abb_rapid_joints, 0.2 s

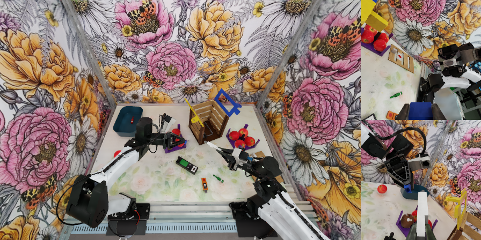R joints 22 29 19 21 -39 -14, 185 -114 292, 47 87 13, 80 -48 35, 8. L joints -21 74 48 7 66 -29, 247 46 269, 2 -99 -12, -69 -11 72, 24. Camera -138 63 879, 64 -1 -77, 0 -100 1
T_ROB_R: MoveAbsJ [21.8,29.0,18.7,20.6,-39.0,-13.7], vmax, fine, tool0;
T_ROB_R: g_MoveTo 8.3;
T_ROB_L: MoveAbsJ [-21.1,73.5,47.7,6.8,66.4,-29.2], vmax, fine, tool0;
T_ROB_L: g_MoveTo 23.8;

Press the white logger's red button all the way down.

T_ROB_R: MoveAbsJ [24.5,33.4,19.1,29.2,-40.3,-15.6], vmax, fine, tool0;
T_ROB_R: g_MoveTo 1.4;
T_ROB_L: MoveAbsJ [-24.2,73.1,47.9,20.3,67.1,-52.7], vmax, fine, tool0;
T_ROB_L: g_MoveTo 18.1;
